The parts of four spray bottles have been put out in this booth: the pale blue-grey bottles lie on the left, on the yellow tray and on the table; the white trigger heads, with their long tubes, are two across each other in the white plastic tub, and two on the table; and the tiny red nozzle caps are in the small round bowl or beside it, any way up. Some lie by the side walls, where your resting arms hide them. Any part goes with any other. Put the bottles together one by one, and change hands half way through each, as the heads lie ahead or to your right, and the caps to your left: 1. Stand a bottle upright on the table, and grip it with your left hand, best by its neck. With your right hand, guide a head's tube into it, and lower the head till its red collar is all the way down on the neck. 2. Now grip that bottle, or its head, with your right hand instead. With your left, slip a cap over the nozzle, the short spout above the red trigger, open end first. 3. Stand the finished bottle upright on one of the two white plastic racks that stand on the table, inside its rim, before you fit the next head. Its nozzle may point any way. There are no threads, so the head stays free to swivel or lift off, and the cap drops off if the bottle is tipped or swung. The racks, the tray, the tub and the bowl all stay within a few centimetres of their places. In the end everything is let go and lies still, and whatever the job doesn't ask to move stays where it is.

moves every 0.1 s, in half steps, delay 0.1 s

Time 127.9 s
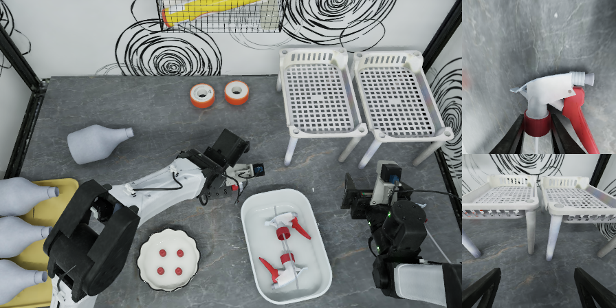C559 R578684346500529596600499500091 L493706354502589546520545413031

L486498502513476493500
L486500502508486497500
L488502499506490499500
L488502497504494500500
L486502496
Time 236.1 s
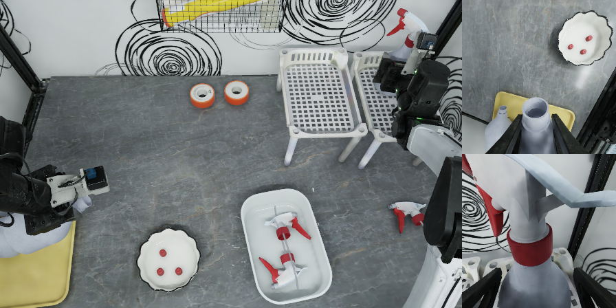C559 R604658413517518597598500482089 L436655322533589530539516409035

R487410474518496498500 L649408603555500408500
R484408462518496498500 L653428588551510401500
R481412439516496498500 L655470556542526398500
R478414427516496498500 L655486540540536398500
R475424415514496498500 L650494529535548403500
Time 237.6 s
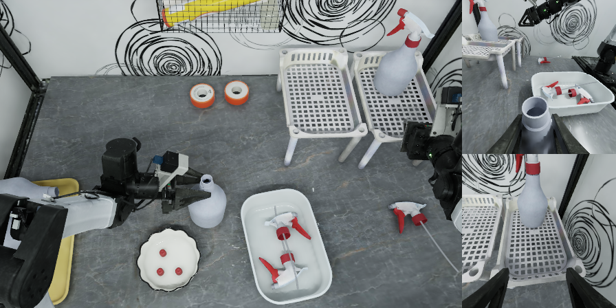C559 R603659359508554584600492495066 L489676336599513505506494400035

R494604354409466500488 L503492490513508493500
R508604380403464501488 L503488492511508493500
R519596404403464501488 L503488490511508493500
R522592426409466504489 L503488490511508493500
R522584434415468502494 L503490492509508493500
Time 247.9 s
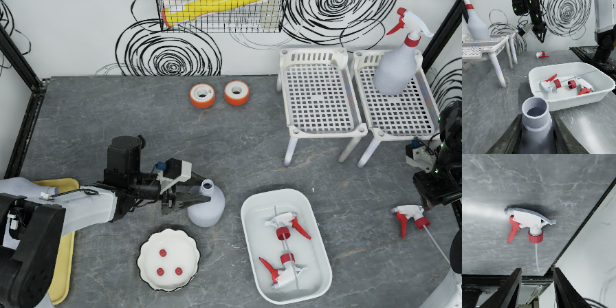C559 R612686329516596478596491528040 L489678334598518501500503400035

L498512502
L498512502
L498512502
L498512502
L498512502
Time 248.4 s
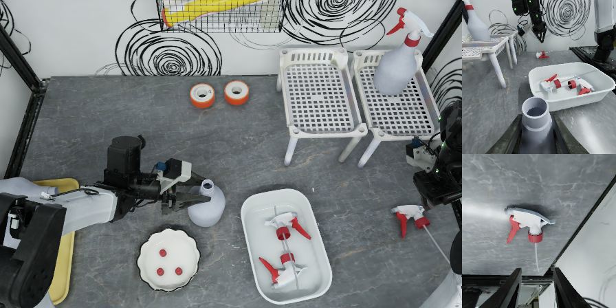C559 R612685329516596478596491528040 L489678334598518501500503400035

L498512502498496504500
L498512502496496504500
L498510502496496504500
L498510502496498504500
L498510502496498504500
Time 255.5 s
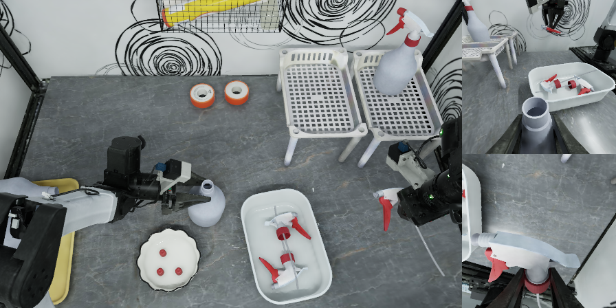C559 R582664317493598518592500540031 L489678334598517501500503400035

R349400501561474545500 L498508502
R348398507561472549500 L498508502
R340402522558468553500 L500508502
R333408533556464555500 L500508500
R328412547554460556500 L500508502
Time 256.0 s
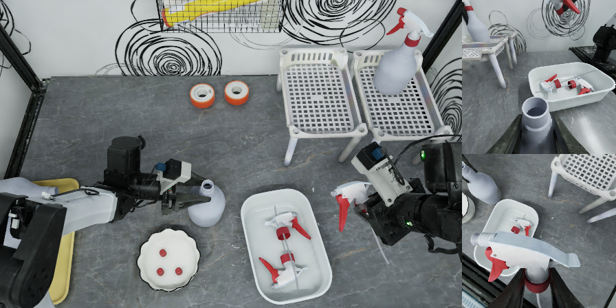C559 R552648315462581544580505560031 L489678334598517501500503400035

R328412557554458558500 L498508502
R328408563552454560500 L498508502
R324404563551450562500 L500508502
R322404560549446562500 L500508500
R323400552549444562500 L500508500
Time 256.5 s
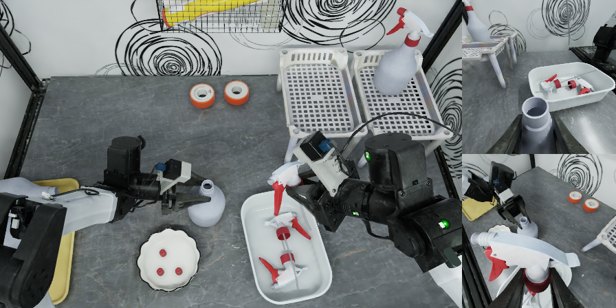C559 R521642323428556541556511582031 L489678334598517501500503400035

R330400547548442560500 L498508502
R334400542544440557500 L498508502
R361404535541448551500 L500508502
R386398529541456547500 L500508500
R426410514538470539500 L500508502
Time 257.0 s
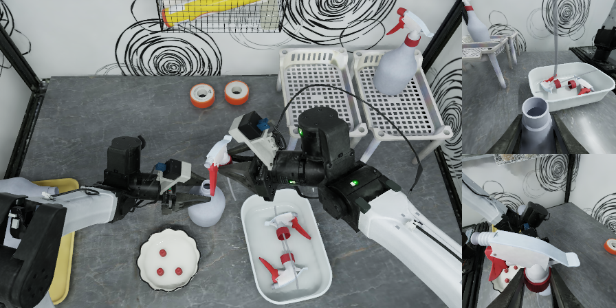C559 R492640332408532521526512596031 L489678334598517501500503400035

R453430503531478530500 L498508502
R474454497524486521500 L498508502
R482474496518490516500 L500508502
R487486494515492512500 L500508500
R489494495511494509500 L500508502
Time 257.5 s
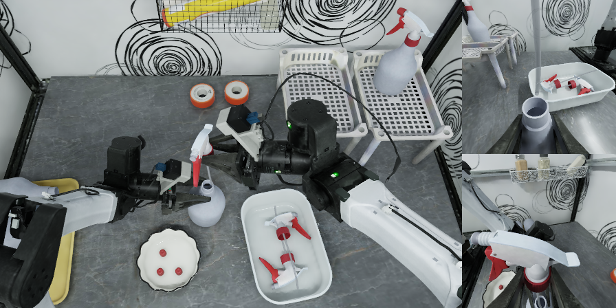C559 R488637333404522517518505598031 L489678334598517501500503400035

R488488497509494509500 L500508502
R488482497509494509500 L498508502
R490478497509494509500 L498508502
R490480497509496507500 L498508502
R491480495509496507500 L500508500
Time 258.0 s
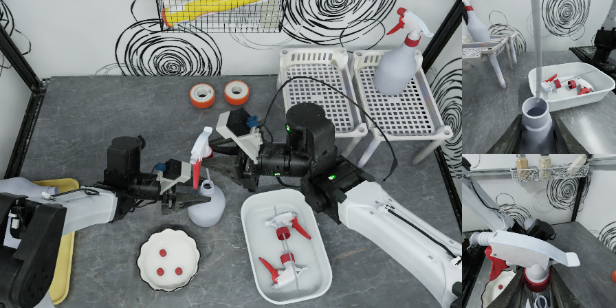C559 R487638333404521516518505598031 L489678334598517501500503400035

R490480497509496507500 L500508500
R492482497507496507500 L500508500
R496486500506498505500 L500508502
R498492500 L500508502
R498496500 L498508502
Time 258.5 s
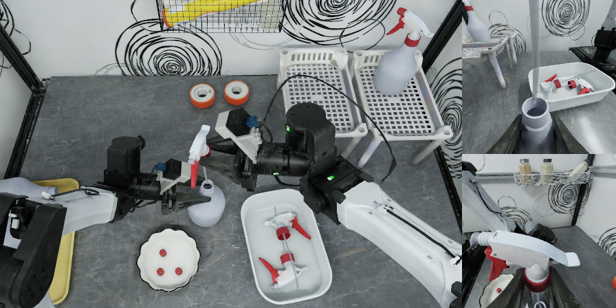C559 R486636333403518515516502599031 L489678334598517501500503400035

L498508502
L500508502
L500508500
L500508502
L500500502500500500500
R498500500 L500494502502500496500
R494498501 L498494502503502492500
R490496503 L494496501501502490500
R487492505 L490498501501502488500
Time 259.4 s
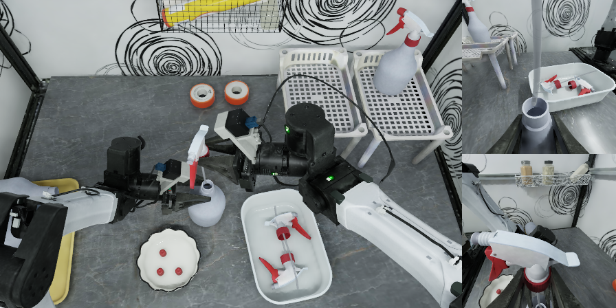C559 R485636332403518514515502599031 L489678334599516500500504400035

R485486506 L488498501499500488500
R489480507 L492498499499500490500
R489480509 L492500499499500490500
R491482509 L492502499497502492500
R491484509 L492502499497502494500
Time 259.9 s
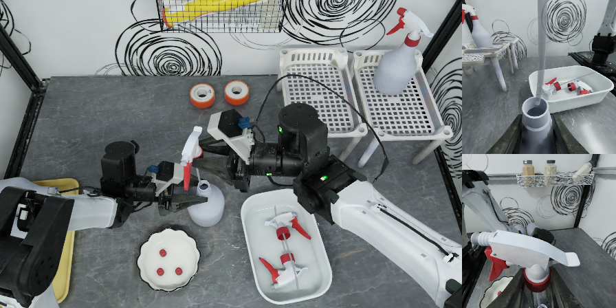C559 R483635332402518513514502599031 L487679334600509500500504400035

R495486509 L494504497
R497488510 L496504498
R499490510 L498504498
R499490508 L498504498
R499490508 L498504498
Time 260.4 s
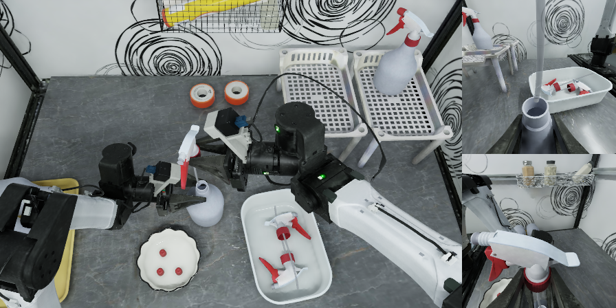C559 R482635332403518514514502599031 L487679334600507500499504400035

R499488508 L498504498
R501490506 L498504498
R502494504 L498504498
L498504498
L498504498
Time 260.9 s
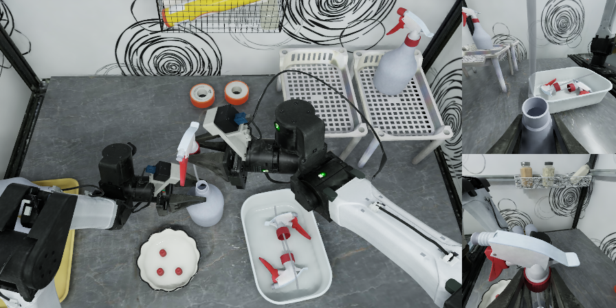C559 R482634333403518515516502599031 L487679334600507500499504400035

L498504498
L498504498
L498504498
R502498500502498502500 L498504498
R504500498 L498504498
R506506497 L498504498
R509512495 L498504498
R509516493 L498504498
R511520491 L498504498
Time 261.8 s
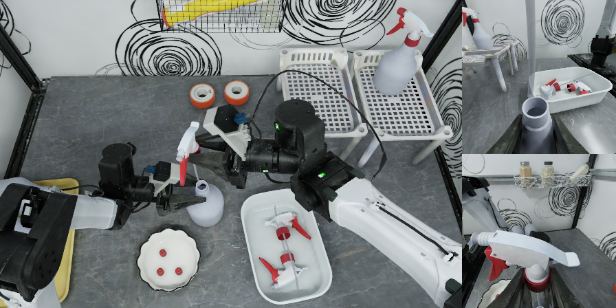C559 R482635333403518515516502599031 L487679334600507500499504400035

R511520491 L498504498
R513516491 L498504498
R513510493 L498504498
R511506493 L498504498
R509502493 L498504498
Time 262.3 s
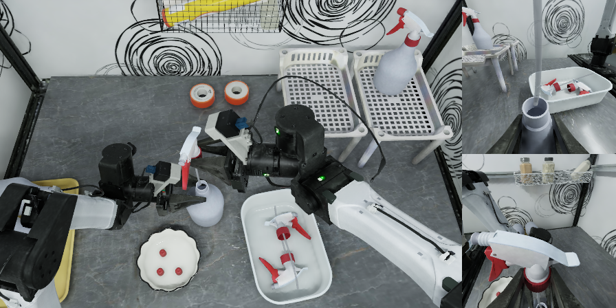C559 R483637333403519515516502599031 L487679334600507500499504400035

R509504493 L498504498
R509504493 L498504498
R509504493 L498504498
R507502493 L498504498
R505494494 L498504498
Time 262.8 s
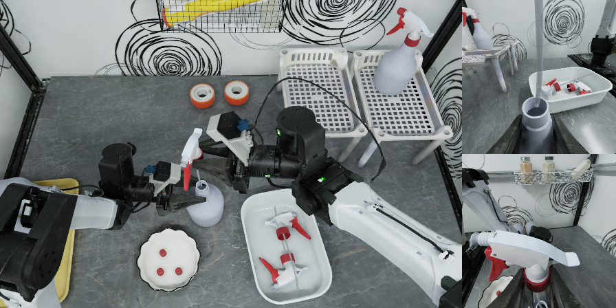C559 R483638332403519514515503599031 L487679334600507500499504400035

R505490494 L498504498
R502490496 L498504498
R502496498 L498504498
L498504498
R500506502 L498504498
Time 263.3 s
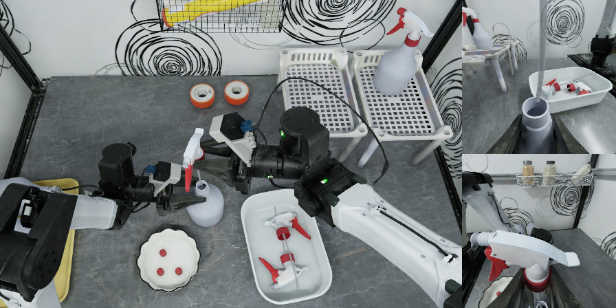C559 R484637332402517514515501599031 L487679334600507500499504400035

R500506502 L498504498
R500504502 L498504498
R500504502 L498504498
R500504502 L498504498
R500504502 L498504498
R500504502 L498504498
R500504502 L498504498
R500504502 L498504498
R500504502 L498504498
R500504502 L498504498
L498504498
L498504498
R498504502 L498504498
R496504502 L498504498
R494504501 L498504498
R492504503 L498504498
R491508505 L498504498
R491512505 L498504498
R493516505 L498504498
R493520505 L498504498
R493536505 L498504498
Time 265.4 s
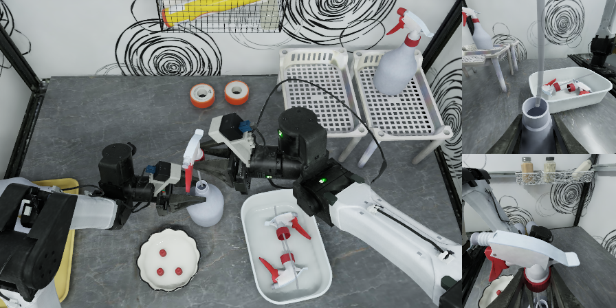C559 R484639332403518514515502599031 L487679334600507500499504400035

R495554506 L498504498
R497576510498502502500 L498504498
R496586514496502504500 L498504498
R498586518485502506500 L498504498
R500598522471502507500
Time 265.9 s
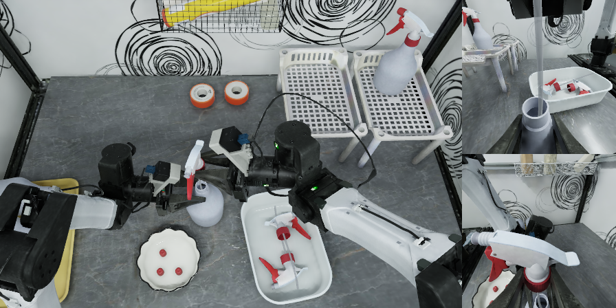C559 R483654334403519513515506599031 L486679334600507500500504400035

R500574518468502513500
R499554510470498515500
R496538502480498514500 L500504498
R496528498488498513500
R497520494495498509500
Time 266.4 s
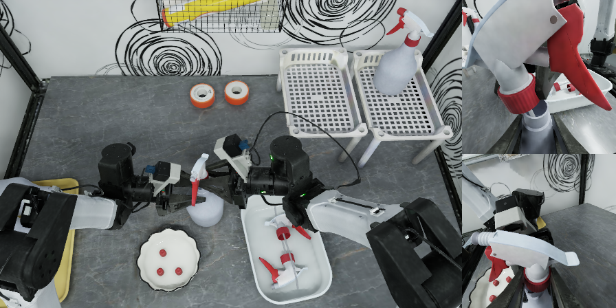C559 R484669336402519512517525595031 L486679334600507500500504400035

R497516494499498508500
R496510496501498506500
R496512496
R496512496
R498512496
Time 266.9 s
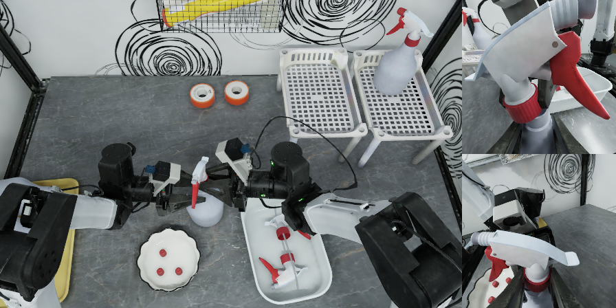C559 R484670336402515512515524596031 L486679334600507500500504400035

R498512496
R498512496
R498512496
R498512496
R500512496
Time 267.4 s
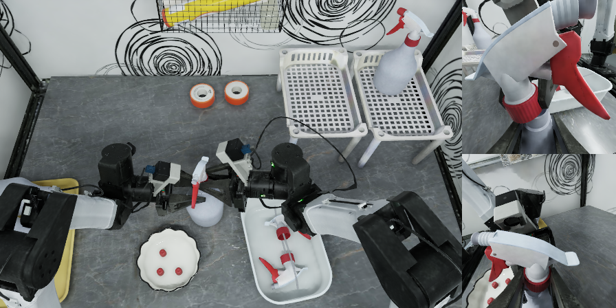C559 R484670336402514512515524596031 L486679334600507500500504400035

R500512498
R500512498
R500512498
R502512498
R502512498
R502512498
R500512498
R500510498
R502510498
R502510498
R502510498
R500510498
R502506486
R501500474494500495500
R501500470498500496500
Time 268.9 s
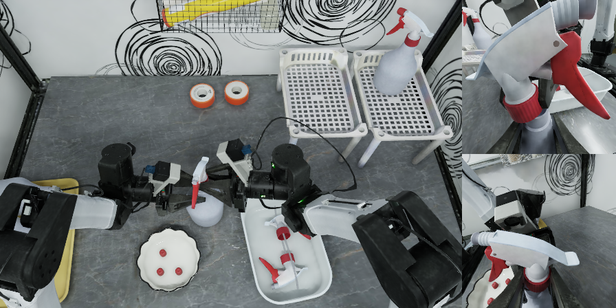C559 R484670336402513512515524596031 L486679334600507500499504400035

R497498470
R493500471502496496500
R493500471507494495500
R493502471511492495500
R493502471511492495500
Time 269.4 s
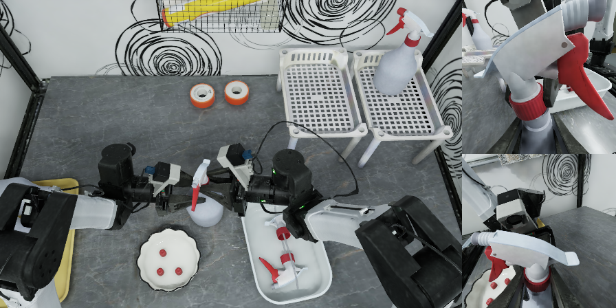C559 R484670335402514516519520596031 L486679334600507499499505400035

R493502473511492493500
R493502473511492493500
R493504473511492493500
R493504473511492493500
R495506475511492493500
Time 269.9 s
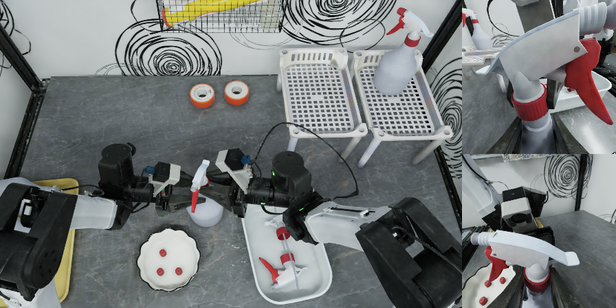C559 R484670334403515517519511598031 L486679334600507499499505400035

R495506477511492493500
R496504485513494495500
R495498487514494498500
R495500491514494498500 L498502502
R496502496512494497500
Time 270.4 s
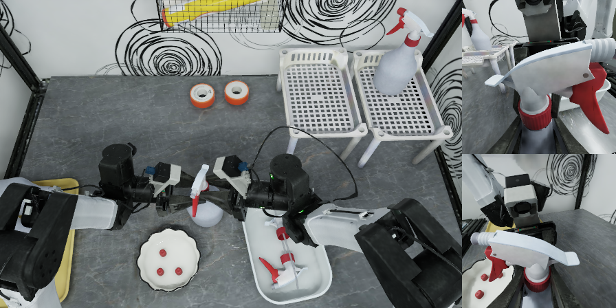C559 R484673333403518517518505598031 L487679334600507499498505400035

R496500500510494499500 L498502502
R496502502506494501500 L498502502
R498502504504494500500
R498500504
hold
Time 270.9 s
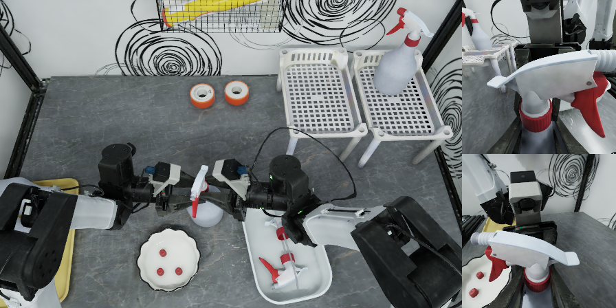C559 R484673333403517516517501599031 L486679334600507499499504400035

hold
hold
hold
hold
hold
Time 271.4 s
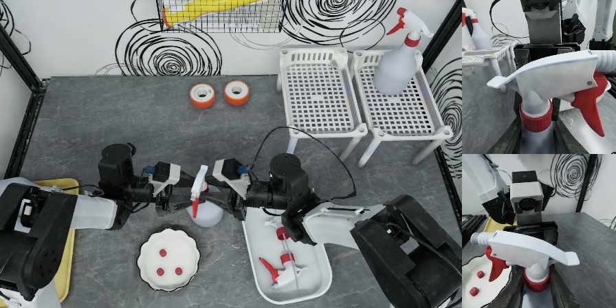C559 R484674333403517515515501599031 L486679334600507499499504400035

hold
hold
hold
hold
L500502500498498500530
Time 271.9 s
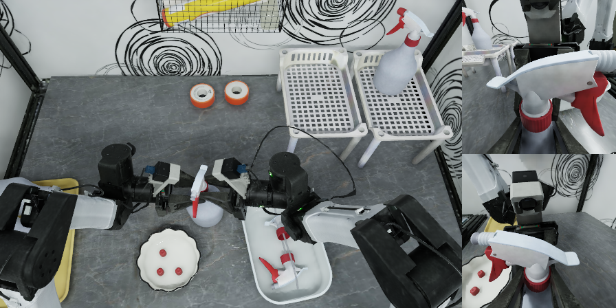C559 R484674333403518514515501599031 L486679334600507499499504400035

L502502500498498500530
L502498500502500498518
L502476500515504496500
L502472500517506494500
L502474500517506494500
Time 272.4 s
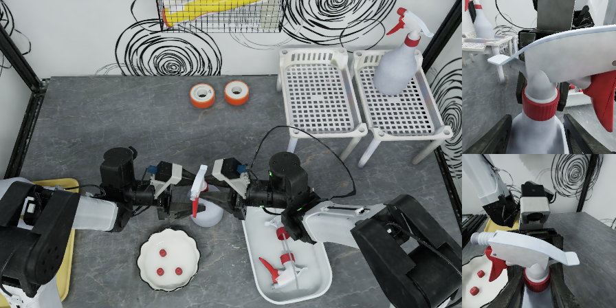C559 R484674333403518514515501599031 L486683334600510502503495400063

L502474500515506496500
L502478498513506495500
L500480498508504497500
L496480496506504499500
L493486495502504500500
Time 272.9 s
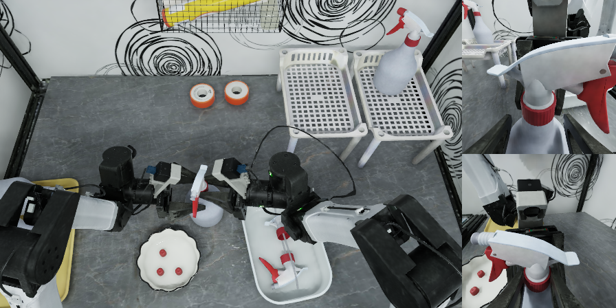C559 R484674333403518514515501599031 L486681334600508501501500400063

L489494493498502502500
L477500491495502506500
L465502490491500509500
L455490491495500511500
L451484492495500511500
